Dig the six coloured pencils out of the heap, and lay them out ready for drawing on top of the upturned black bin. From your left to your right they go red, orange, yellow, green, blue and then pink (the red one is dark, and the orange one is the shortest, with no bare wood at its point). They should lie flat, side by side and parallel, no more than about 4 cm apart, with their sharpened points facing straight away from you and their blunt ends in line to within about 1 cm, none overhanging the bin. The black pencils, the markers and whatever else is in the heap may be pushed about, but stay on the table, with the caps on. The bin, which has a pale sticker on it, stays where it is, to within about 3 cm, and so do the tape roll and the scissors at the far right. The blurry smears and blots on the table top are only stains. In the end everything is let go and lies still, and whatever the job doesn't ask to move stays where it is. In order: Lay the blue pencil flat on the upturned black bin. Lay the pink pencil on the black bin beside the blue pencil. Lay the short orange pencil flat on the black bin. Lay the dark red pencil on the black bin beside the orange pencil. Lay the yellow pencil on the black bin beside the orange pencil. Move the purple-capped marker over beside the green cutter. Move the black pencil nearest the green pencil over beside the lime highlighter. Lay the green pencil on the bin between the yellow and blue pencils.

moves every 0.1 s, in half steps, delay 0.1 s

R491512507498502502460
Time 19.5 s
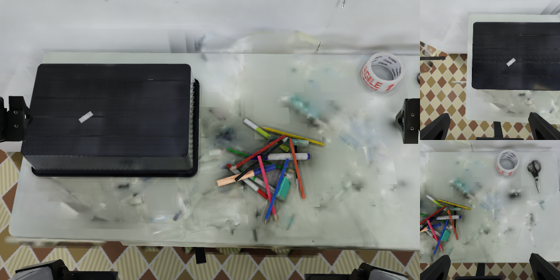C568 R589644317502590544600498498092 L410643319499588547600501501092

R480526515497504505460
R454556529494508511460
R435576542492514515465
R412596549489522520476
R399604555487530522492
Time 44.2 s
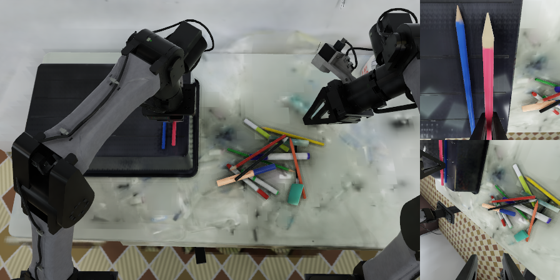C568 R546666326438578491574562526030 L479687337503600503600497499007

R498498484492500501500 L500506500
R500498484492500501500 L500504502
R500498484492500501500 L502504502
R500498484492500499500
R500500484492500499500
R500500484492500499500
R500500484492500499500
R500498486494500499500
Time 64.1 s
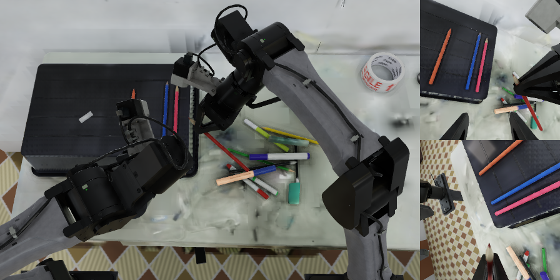C568 R491671324442577474536553576007 L481663313518569570591461515049

R476460518499510518495 L586522518525464436500
R481464519505506518495 L555518542519472453500
R485468518508504515495 L529512558516480469500
R487472518508502513495 L515512560513486480500
R488474516508502511495 L504508542510490488500
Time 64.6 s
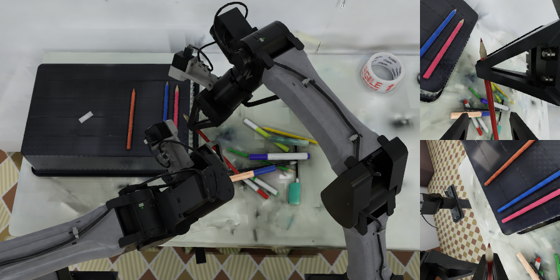C568 R488669325437573473538559571007 L497670315525556579573435523049

R492478513507500509495 L501506522509496493500
R497490507505500505495 L501504508508498497500
R500496502 L497506505
L494510503
L494510503
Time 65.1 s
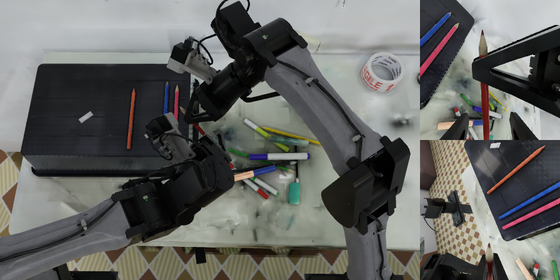C568 R486666327433570476536559572007 L498670319526553581568431523049

L494508503
L494502503
L496500503
L496500501
hold
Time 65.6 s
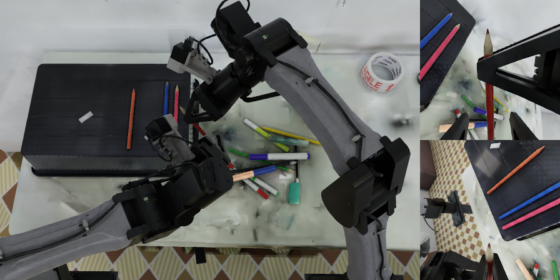C568 R486666327433570476536559572007 L497671319525552582569431523049

hold
hold
hold
L500502498498502500460
L500502498498502500460
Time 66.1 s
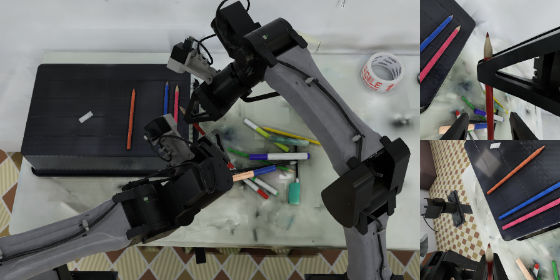C568 R486666327433570476536559572007 L497671320524551582569431523040

L500502498498502500470
L500502498498502500490
L500502498498502502493
L500502498498502502493
L500502498498502502493
hold
R502498498500500500525
R502498498500500500525
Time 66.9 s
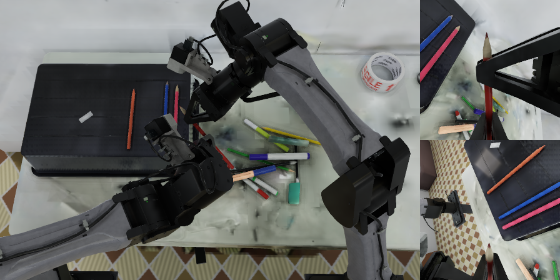C568 R487667327433570476536559572013 L497671319524551582569431522007

R500498498500500500518
R500494500
R511482504 L486500502497502507494
R521472507 L473500506494504515494
R546456522507500503500 L438502519487508534494
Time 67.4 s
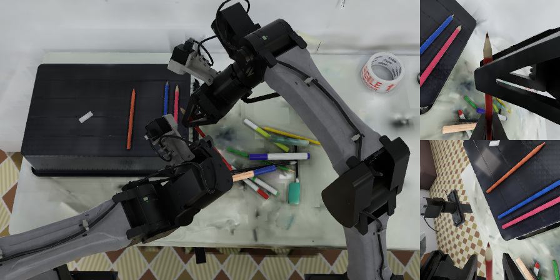C568 R487667327433570476537559572030 L496672319523553581572434522007

R565448531510500502500 L409498528479512548494
R598476546523498503494 L381492540467524562494
R622508557533494503494 L367488544456534569494
R641542552542492500500 L361500545441546567494
R645552551553488500500 L362520539430556563494
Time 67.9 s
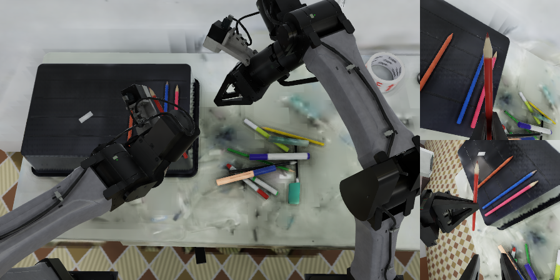C568 R505662336431571486538552577025 L474673330506572569590467527007

R638562544562486497500 L380546534426562547494
R634568543570482494500 L393564526424562532494
R628582532571482487500 L431560510437554513494
R625592528570482483500 L460546504454544503494
R620602519567482478500 L493538493467534499494
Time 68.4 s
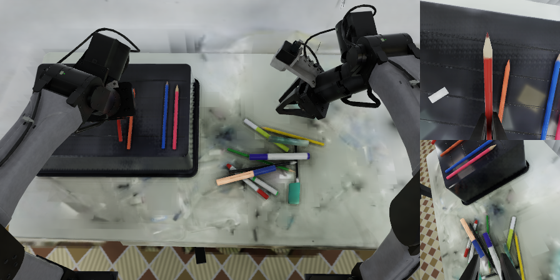C568 R536677338433574504537529588025 L447682342497594534599499511007

R616608517567482476500 L511532494477522497494
R604604517563482473500 L514518498487512496494
R594596520559484473500 L510506501493506497494
R567574527545486477500 L509496503
R544558526532488483500 L507494503
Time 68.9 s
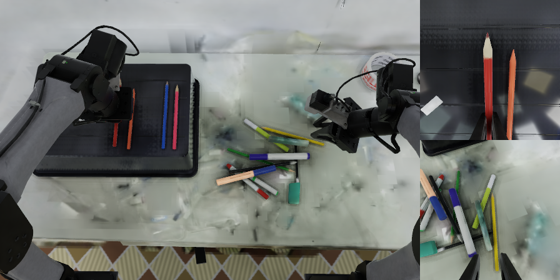C568 R559701334442578523533496594025 L447687341500597523600501498007

R524544525519490489500 L507494503
R511548517503494493500 L507494503
R505544509497496496500 L505496503
R505542503493498497500
R502534502494498499500
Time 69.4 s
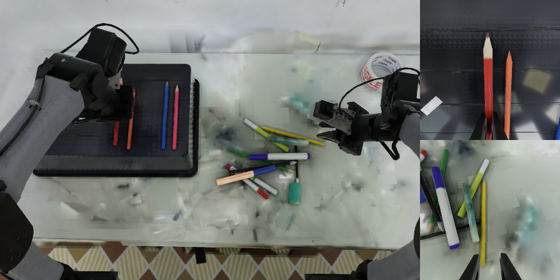C568 R562703336444578528529487595025 L448686341501597523600500498007

R502530502494500499500
R502530502494500499500
R502532502492500499500
R502526500494500499500
R502516500
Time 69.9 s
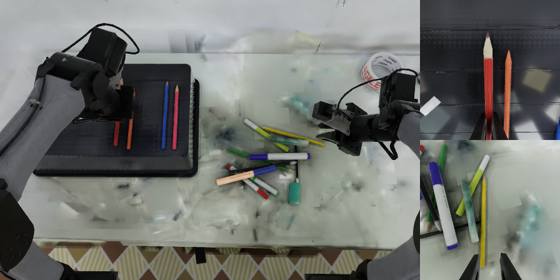C568 R562706337444579526528488595025 L448687341501598522600499498007

hold
hold
hold
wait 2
R500514500494500501500 L500508500496500501494
R500526500490500501500 L500518500494500501494
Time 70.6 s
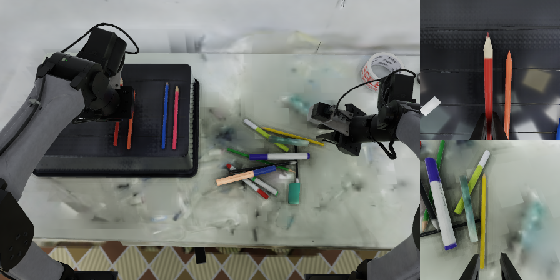C568 R562708337445579526528489595025 L448687341501598522600499498007

R499540496486500502500 L500524500492500501494
R499542494484500502500 L499526496492500501494
R499532496488500504500 L499522496494500501494
R500526498490500503500 L501518496494500501494
R500518502494500503500 L501514496
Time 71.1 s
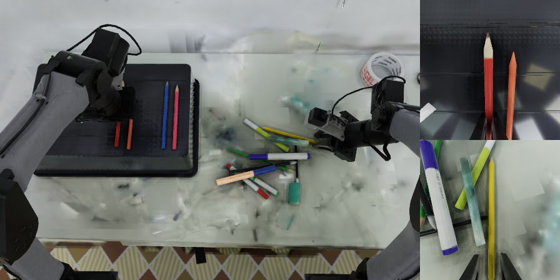C568 R562716334443581517528499596025 L448690341500598519600500498007

R500516502494500503500 L501512496
R501510504 L499506496
R501510504 L499504496
R500510502 L499504496498500500514
R502510502 L501504496498500500512
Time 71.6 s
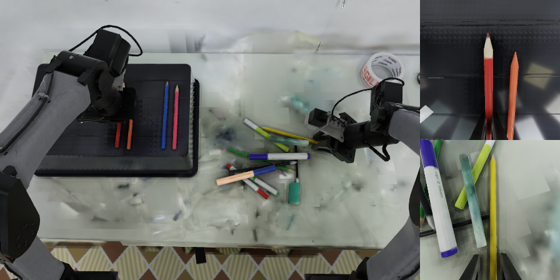C568 R562718334442580516528501596025 L448691341500598517600501498008

R502510502 L501504496498500500509
R502510502 L501504496
R504510499497500494476 L502490498502500500500
R504510497497500494476 L500476498508500497500
R506508497497500494492 L500456498514500496500
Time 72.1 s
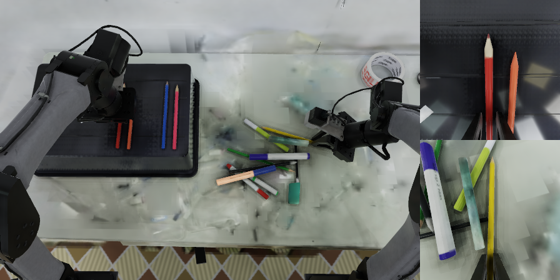C568 R561718335440578516528502596008 L448691341500598517600500498018

R508508497499502492495 L499438496517500493500
R509492503505502491495 L499422494523500493500
R511476508509502491495 L497412494525500492500
R505442519512504488495 L476406491521502493500
R501408532518506485495 L456402490518506495500
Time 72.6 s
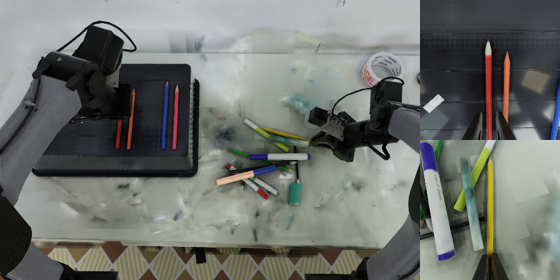C568 R561718335440579516528502596006 L447683341503597525600498498018

R467370551505520479495 L421386483514512498500
R430340561489532477495 L397370475514518498500
R389338557477550479495 L384368455516526500500
R374354535468564478495 L379376435516532502500
R372382507467580483495 L397402418515536504500
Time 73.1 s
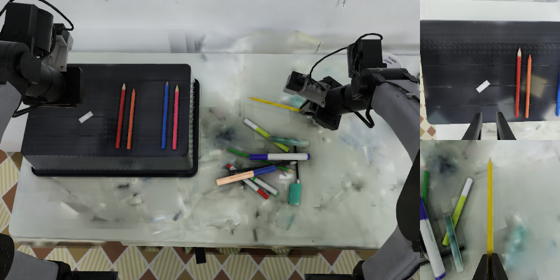C568 R548697349455586522536495593006 L427664339505595532600495498018

R372402499471588484495 L413422416515540506500
R371430489478594491495 L447450427515538506500
R371442487485596494495 L469464442515534506500
R367446477496596503495 L494478462513528504500
R365440478505596509495 L507490477507520503500
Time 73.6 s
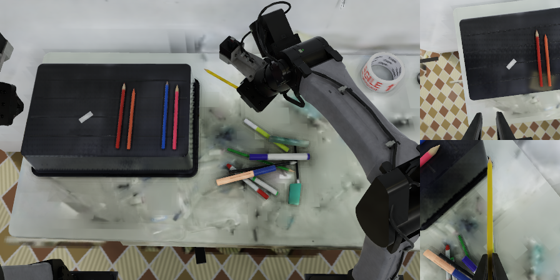C568 R514681350473592528569498572006 L409653327507592538599498486018

R365444465513592516495 L512496486504514501500
R365448461516590524495 L511496490504510501500
R367464449519588530495 L511496490504508499500
R370472444519586536495 L509496491504508499500
R382492439519578536495 L509492493504506499500
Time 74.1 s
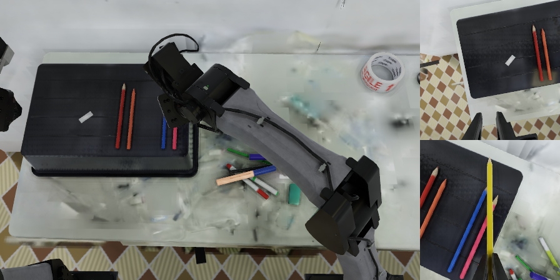C568 R480677339481588543593502537006 L410653326509592538598499480018

R390504440520572538495 L505492495504504501500
R423514459517560530495 L504494497
R446514480516550526495
R472506504515536518495
R489498520512528514495
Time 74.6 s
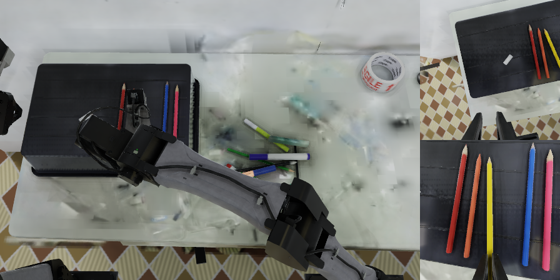C568 R461688324488584552599508510006 L410651325509591539598500478018

R493486521510518513495
R494482515508514511495
R496480513507510509495
R498480510505508509495
R498480510505508507495
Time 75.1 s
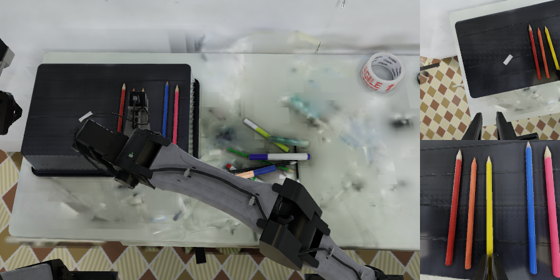C568 R460689325490583555599510503006 L410651325509591539598500478018

R498480510505508507495
R497480509505506507495
R501480508505504505495
R501482506505504503495
R501484506
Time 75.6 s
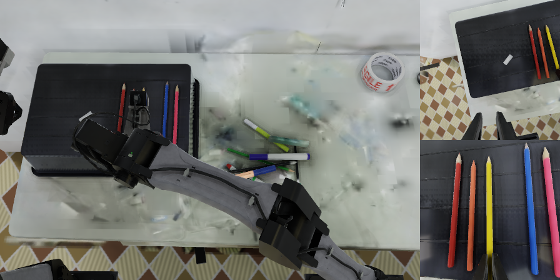C568 R460689325490582556599512501006 L410651325509591539598500478018

R499484504
R500488502
R500492500
R500494500
R500494500
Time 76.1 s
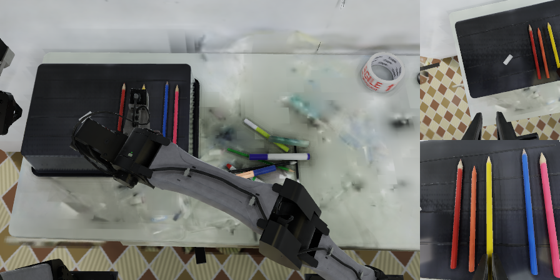C568 R460687326490581558599513500006 L410651325509591539598500478018

R500494500
R500496498
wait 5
R503502504506500499495
R503506510512502498495
R503506508512502498495
R503504504508502499495
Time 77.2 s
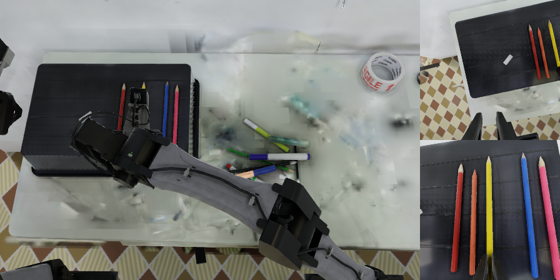C568 R460688327490580560599513499006 L410651325509591539598500478018

R498494502506500501495
R498494500
R498494498
R498496498
hold
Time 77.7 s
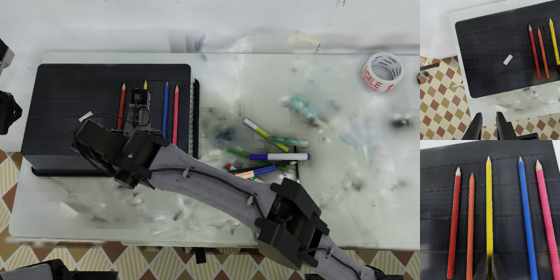C568 R460688328491578562599512498006 L410651325509591539598500478018

R502496498
R500502498
R500508498500498498495
R500512498
R498518498497498496495
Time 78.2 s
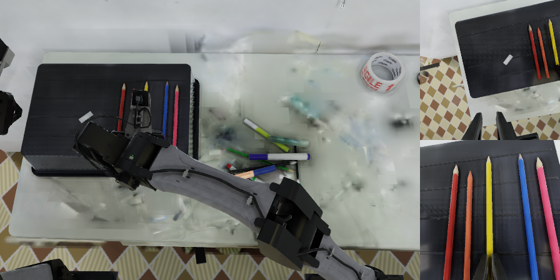C568 R461689328492578562599512498006 L410651325509591539598500478018

R500516498
R500516498
R500516498
R500514498
R500514498497498496514
R500514498497498496513
R500514498497498496510
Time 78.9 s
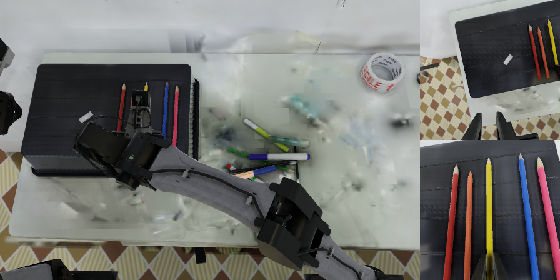C568 R460690328491578562599512498013 L410651325509592539598500478018

R500514498
R500498498500500500500
R500482498500500502500
R500462498503500506500
R502442498506500511500
R506426499506498513500
R510410501508498513500
R546424522503484495509
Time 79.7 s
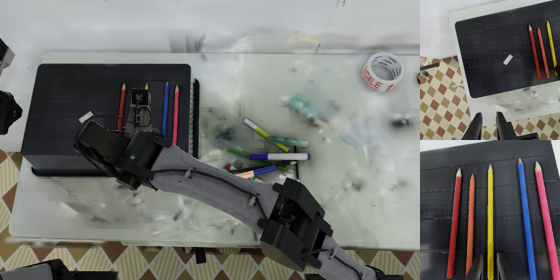C568 R461686328490577563599514499018 L410651325509592539598500478018

R579448543498472474509
R626478562489456451505
R659496576483444438500
R678512556476428431500
R677518534471418429500
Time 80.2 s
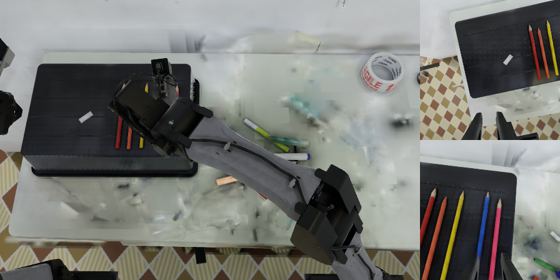C568 R485681342497581558597489520027 L410651325509592539598500478018

R671524507466408436500
R665528494465402442500
R664538476462398451500
R661542466462396459500
R648548448463394471500
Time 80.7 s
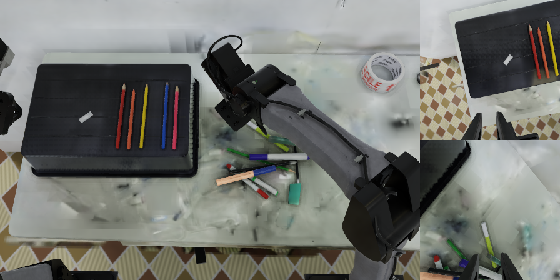C568 R520688345506591540570468564027 L410651325509592539598500478018

R636552437467392479500
R615556428472394490500
R594554427478396499500
R556546443485416506500
R526540458487434510500
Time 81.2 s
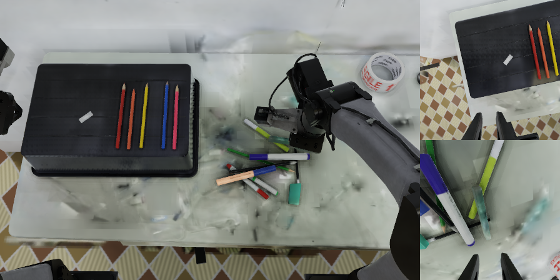C568 R554702330504598517516482597027 L410651325509592539598500478018

R497534478490456512500
R488534486487474510500
R487524492489486510500
R488522490489494510500
R490520489489498510500
